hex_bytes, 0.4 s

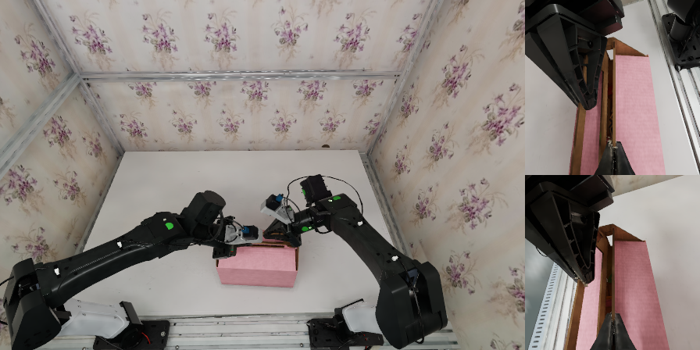R 19 679 353, -85 51 -9, 4 24 97, 2. L -35 674 324, 73 67 13, -4 23 -97, 2. Camera 885, 1 76 65, 100 -1 0

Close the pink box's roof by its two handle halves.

8008057FF80B7FE80EC3D7F68068018087FE7F0C27
